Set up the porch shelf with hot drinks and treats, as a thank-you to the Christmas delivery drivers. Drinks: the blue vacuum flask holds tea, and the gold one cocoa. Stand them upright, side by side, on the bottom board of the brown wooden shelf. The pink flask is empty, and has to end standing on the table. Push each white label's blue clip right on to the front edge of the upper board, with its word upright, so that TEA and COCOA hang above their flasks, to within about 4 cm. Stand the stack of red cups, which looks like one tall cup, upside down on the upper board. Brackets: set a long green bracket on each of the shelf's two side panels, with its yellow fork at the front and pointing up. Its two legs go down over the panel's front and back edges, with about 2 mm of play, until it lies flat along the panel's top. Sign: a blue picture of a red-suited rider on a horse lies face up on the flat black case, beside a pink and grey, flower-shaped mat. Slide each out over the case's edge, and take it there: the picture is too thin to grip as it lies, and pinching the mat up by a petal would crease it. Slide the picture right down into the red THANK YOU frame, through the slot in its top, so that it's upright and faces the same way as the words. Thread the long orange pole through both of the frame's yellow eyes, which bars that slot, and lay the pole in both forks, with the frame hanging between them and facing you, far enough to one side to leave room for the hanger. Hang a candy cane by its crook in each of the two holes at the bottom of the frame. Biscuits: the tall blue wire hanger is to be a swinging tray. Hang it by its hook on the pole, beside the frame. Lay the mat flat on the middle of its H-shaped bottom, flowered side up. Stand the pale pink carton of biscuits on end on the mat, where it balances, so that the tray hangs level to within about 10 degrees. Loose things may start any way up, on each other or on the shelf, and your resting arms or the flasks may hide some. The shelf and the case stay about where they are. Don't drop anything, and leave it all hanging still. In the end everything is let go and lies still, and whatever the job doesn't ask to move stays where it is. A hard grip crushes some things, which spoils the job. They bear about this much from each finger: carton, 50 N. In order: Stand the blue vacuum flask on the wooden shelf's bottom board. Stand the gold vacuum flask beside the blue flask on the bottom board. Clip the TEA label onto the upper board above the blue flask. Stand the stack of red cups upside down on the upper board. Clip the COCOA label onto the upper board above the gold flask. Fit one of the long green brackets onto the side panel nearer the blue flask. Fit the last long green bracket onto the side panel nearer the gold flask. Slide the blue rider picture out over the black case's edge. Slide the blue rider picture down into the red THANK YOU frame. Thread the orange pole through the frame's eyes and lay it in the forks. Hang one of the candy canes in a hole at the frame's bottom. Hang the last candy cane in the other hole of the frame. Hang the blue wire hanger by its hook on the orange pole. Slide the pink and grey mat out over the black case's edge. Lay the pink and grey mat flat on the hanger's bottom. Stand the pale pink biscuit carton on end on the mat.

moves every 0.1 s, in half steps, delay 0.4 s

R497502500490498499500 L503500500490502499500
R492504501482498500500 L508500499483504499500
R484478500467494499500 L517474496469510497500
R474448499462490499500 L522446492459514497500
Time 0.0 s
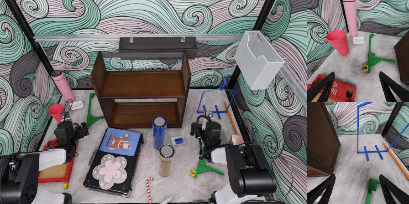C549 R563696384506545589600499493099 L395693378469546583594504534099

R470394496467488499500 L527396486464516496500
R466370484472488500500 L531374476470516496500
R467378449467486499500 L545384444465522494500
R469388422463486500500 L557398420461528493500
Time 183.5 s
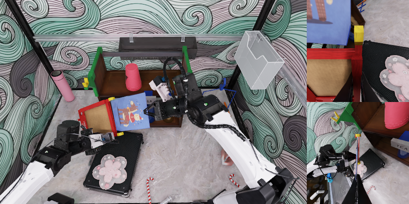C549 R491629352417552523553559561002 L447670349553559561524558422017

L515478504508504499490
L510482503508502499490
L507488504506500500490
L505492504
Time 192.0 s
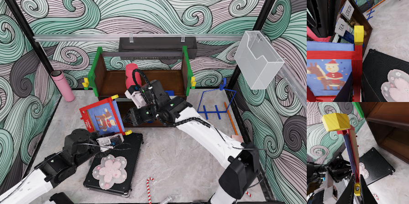C549 R473643353422560516555555563014 L457662347549545575535569436017

R700552461509522440500 L480484512513450482490
R700556464505524439500 L474472515515444473490
R699554466502524439500 L467458517518438466490
R699550474498528441500 L475442518521430450490
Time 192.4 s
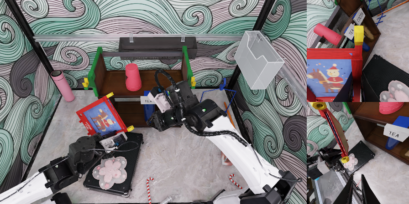C549 R498639346435570528568539562020 L461657345542534584549569448017

R698548479495530441500 L480428520522426437490
R699544484489534441506 L506422531518432426490
R697540486486536442506 L523416538516438419490
R699536490484538442500 L536414559511452418490
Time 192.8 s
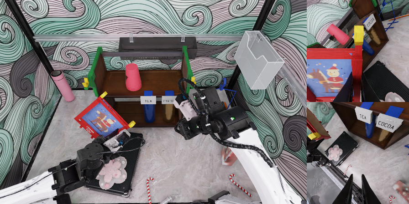C549 R525643342455581538582520554021 L464653345531523592567564462017

R698530494482538443500 L545418571506466421490
R700528498478538445500 L528416581506476434490
R703524498478536445500 L509418586504480446490
R703530498477534447500 L489442566501482467490
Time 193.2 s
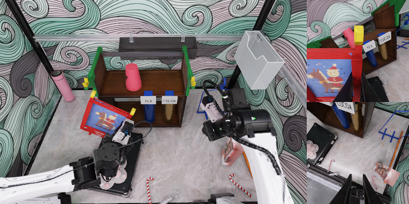C549 R553647343482589542594503535026 L472643350514509599591539484017

R703532501477534447500 L483466548499486483490
R693548503476532451500 L484498526495490496490
R685562504473532454500 L486514517493490505490
R648586491471526466500 L487520512492492509490
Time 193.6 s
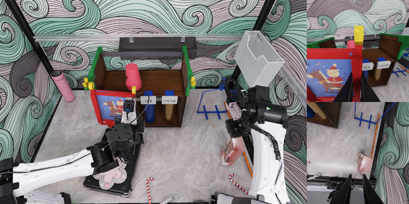C549 R581653345508594533598486515026 L480628361506500600600504494017

R614612476465522476500 L488518511492492509490
R571602463466514487500 L488518511492492509490
R545580459470510493500 L488518511494490510490
R532540462479508490500 L487516510494492510490
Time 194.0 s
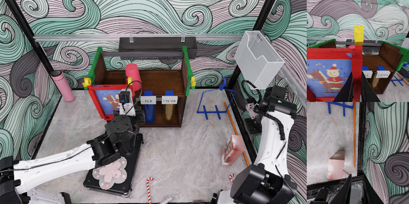C549 R607662349528594520596471503026 L479624364504498600600496496017

R528518463485508490500 L489514507495492509490
R525508464488506490500 L490510502496494507490
R522508464486506491500 L494504500497496503490
R522508461486506491500
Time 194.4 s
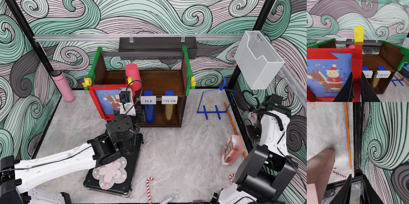C549 R614678348530595506595470502026 L479625365503499600600496497017

R522508461486506491500
R518506466488506493500
R512500479492504494500
R506496490
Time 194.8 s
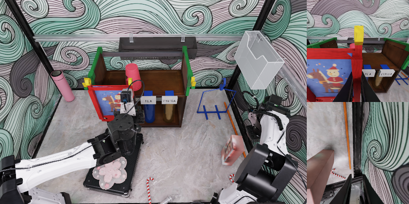C549 R615678348531595506595469502026 L478626366501501600600500499017

R501496493
R498498496
R497498497
R497498497
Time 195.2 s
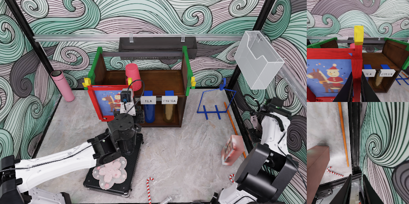C549 R618680345534594500594466501026 L478626366501501600600500499017

R497498497
R497498497
hold
hold
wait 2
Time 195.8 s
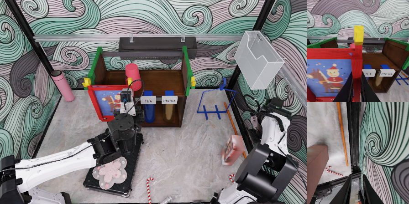C549 R618679344534594499594466501026 L478626366501501600600499499017

R502506504
R504512508504498501500
R510526513507498504500
R515540520510498506500
R515550523511496509500
R512560523508496512500
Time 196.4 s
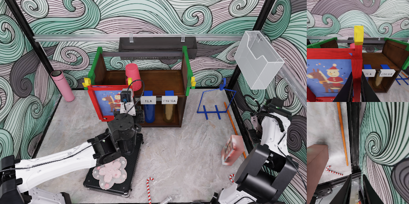C549 R618679343534594499594466501026 L478626366501501600600499499017

R508568522504496517500
R506574521503496518500
R502574520505496519500
R499572520505498519500
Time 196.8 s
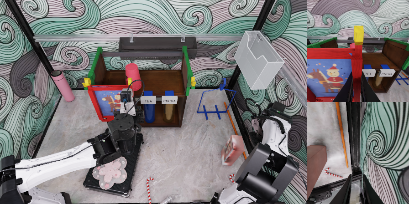C549 R619684343532595501595468500026 L478626366501501600600499499017

R496570520505498519500
R495572519505498519500
R490572515503498518500
R487572512503498518500
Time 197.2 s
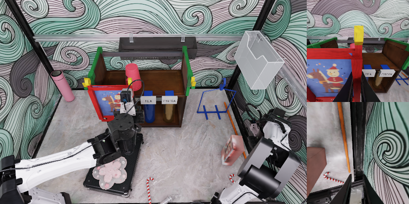C549 R620694343524597500597476500026 L478626366501501600600499499017

R485568511501498517500
R484566510501498517500
R485558508501498514500
R486552507503498513500
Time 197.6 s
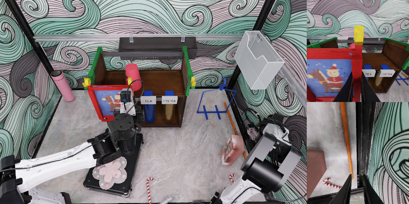C549 R619704343516599500599484500026 L478626366501501600600499499017

R488546508502498510500
R491542508502498510500
R492540509501498508500
R492536509501498508500
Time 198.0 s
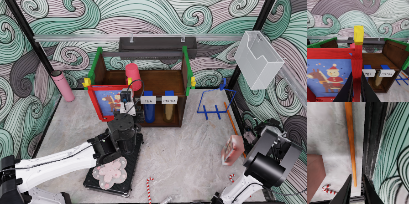C549 R617712342509600498600491500026 L478626366501501600600499499017

R494532508502498507500
R494528508502498507500
R494524508500498506500
R495520506500498506500
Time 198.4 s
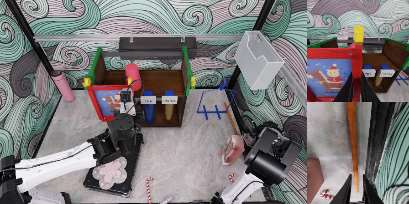C549 R616716343507600499600493500026 L478626366501501600600499499017

R493518505499498507500
R493518505499498507500
R493518505499498507500
R493512505
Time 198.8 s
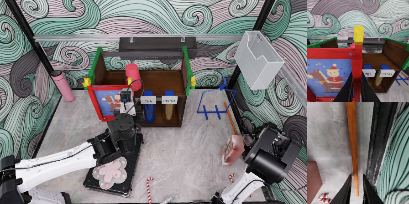C549 R616717343507600499600493500026 L478626366501501600600499499017

R498508506
R498508506
R496506505
R498506506
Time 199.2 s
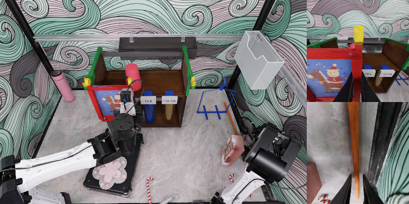C549 R616719343505600498600495500026 L478626366501501600600499499017

R499506504
R499506504
R499506504
R499506504
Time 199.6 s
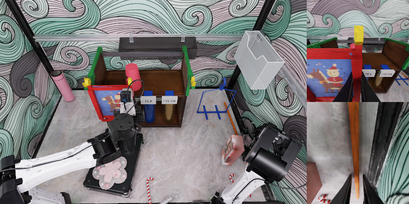C549 R616719343505600498600495501026 L478626366501501600600499499017

R499506504
R499506504
R499506504
R499506504
R499508504
R499510504
R499510504
R499510504
R499510504502500501474
R499510504502500501474
R504508501500500497490
R506508500498502496491
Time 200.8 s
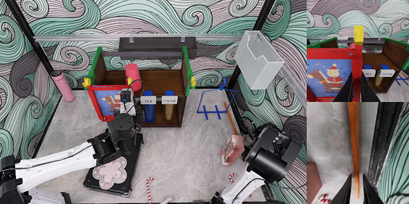C549 R616719343504600498600496500026 L478626366501501600600499499017

R506508500498502496491
R506508500500502494491
R506508500
R506508500
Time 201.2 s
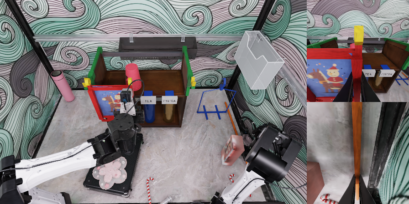C549 R615719343502600499600498501010 L478626366501501600600499499017

R506508500
R506508500
R506508500
R506508500
R506508500
R506508500
R506508500
R506508500
R506508500
R506508500
R506508500
R506504500
R506500500
R507490498
R507480498502500494492
R509464495502500491492
R514450493503502487492
R516430490503502484492
R523414488502504478492
R526402485501506474492
R529398488499508473492
R527396486498510472492
R523394485496510471492
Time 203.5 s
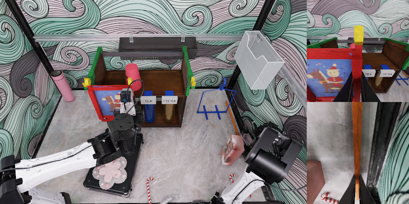C549 R615716343504600501600496500009 L478626366501501600600499499017

R513394485496510471492
R506390484496508471492
R498390477499506473492
R494390469501504474492
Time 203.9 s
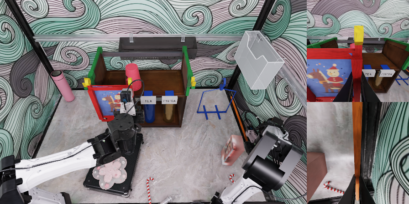C549 R618706343513599501599487498009 L478626366501501600600499499017

R492396454501502477492
R491402443501500480492
R494414427502498486492
R495428412500496487492
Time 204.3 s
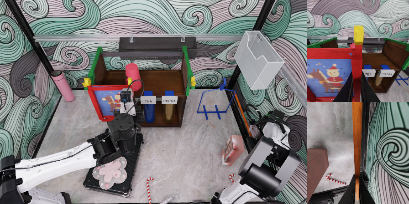C549 R618694342522598500597478498009 L478626366501501600600499499017

R494442398499498492492
R488456393497496495492
R488462396497500495492
R490464406500502494492
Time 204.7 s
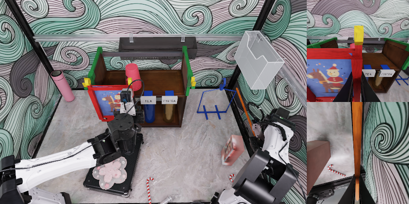C549 R617683336528596503596472498010 L478626366501501600600499499017

R491468427501504493492
R491472445502506494492
R490480468501504496492
R488486480
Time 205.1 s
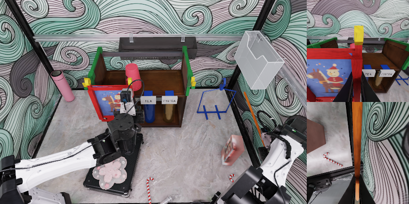C549 R618677321531595502595469495010 L478626366501501600600499499017

R489486485
R490486487
R490486487
R490486487
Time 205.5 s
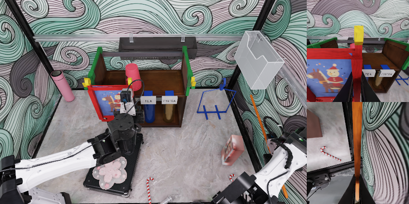C549 R619675314532595502594468492009 L478626366501501600600499499017

R492488488
R495492491
R498498493
R501502496
hold
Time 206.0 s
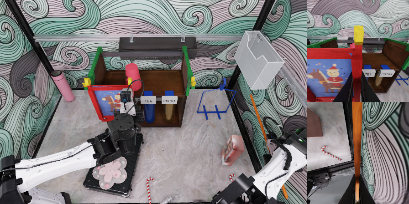C549 R618674313533594503594468492009 L478626366501501600600499499017

hold
hold
hold
R505492497497492487492
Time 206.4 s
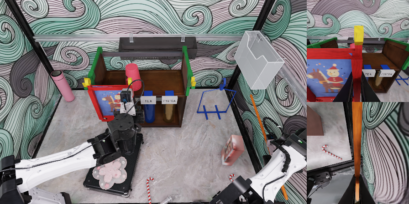C549 R617674312533594503594467492009 L478626366501501600600499499017

R509486492495486475492
R507462488493470450492
R509440489494456430492
R488426505508448431492
R472422521520448441492
R464410546532450459492
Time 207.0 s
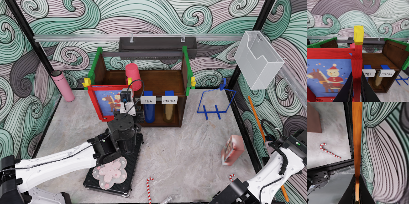C549 R617674311538593502593462496010 L478626366501501600600499499017

R460404566540452474492
R462392586548452486492
R465374598556454489492
R461364611559450492492
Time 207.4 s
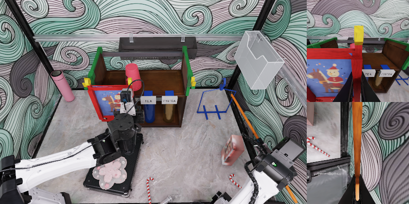C549 R612664308563575518574434512010 L478626366501501600600499499017

R459364620558446494492
R459370627551442496492
R456372630545440493492
R450370631537436484492
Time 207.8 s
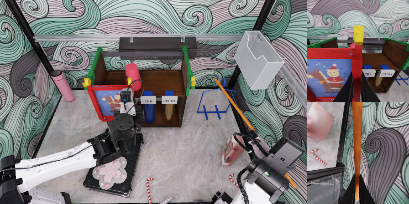C549 R606651317562564545566426514009 L478626366501501600600499499017

R447366628532434475492
R443364627527428462492
R441364626523426451492
R437374619521424444492
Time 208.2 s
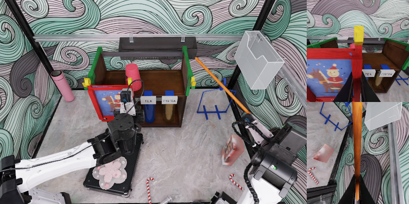C549 R599635334546553571561423518009 L478626366501501600600499499017

R433382611522426440492
R441406586522436446492
R446420564521446453492
R461436537520462467492
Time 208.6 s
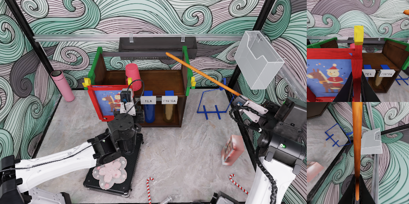C549 R592620353525543587540414531010 L478626366501501600600499499017

R470448527518474476492
R479460516514484486492
R484464513513488490492
R488466511512492495492
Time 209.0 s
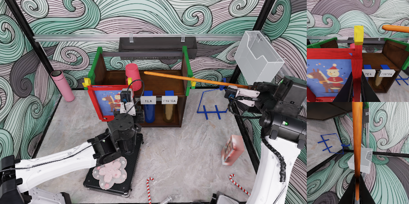C549 R585612366507537593510407536009 L478626366501501600600499499017

R488466511514492496492
R490466512513494497492
R491470511511494499492
R495478506508496499492
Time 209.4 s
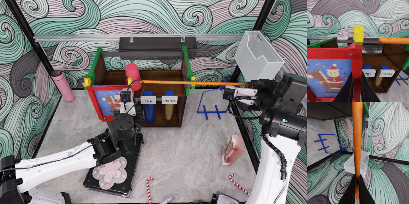C549 R584610367503535594502406535009 L478626366501501600600499499017

R497490503
hold
hold
R501504498
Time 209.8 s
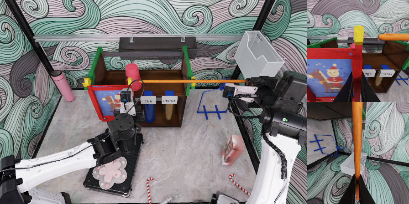C549 R583607369501531595500405531009 L478626366501501600600499499017

R501504498
R501504498
R501504498
R501504498
